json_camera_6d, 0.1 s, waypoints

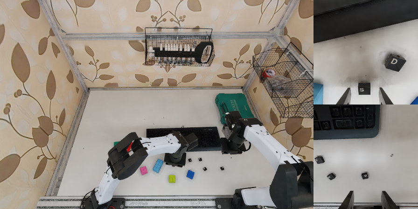R 345 235 836, 1 64 77, 100 0 -1, 36. L 89 310 887, 0 64 77, 98 15 -12, 36. Camera 905, -1 -63 -78
{"right": {"position": [0.345, 0.235, 0.836], "rotation": [0.008, -0.773, 0.635, 1.000, 0.003, -0.010], "gripper": 0.036}, "left": {"position": [0.089, 0.310, 0.887], "rotation": [0.193, -0.753, 0.629, 0.981, 0.147, -0.125], "gripper": 0.036}}

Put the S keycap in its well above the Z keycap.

{"right": {"position": [0.344, 0.234, 0.836], "rotation": [0.005, -0.776, 0.631, 1.000, -0.003, -0.012], "gripper": 0.036}, "left": {"position": [0.090, 0.309, 0.887], "rotation": [0.191, -0.757, 0.625, 0.982, 0.146, -0.123], "gripper": 0.000}}
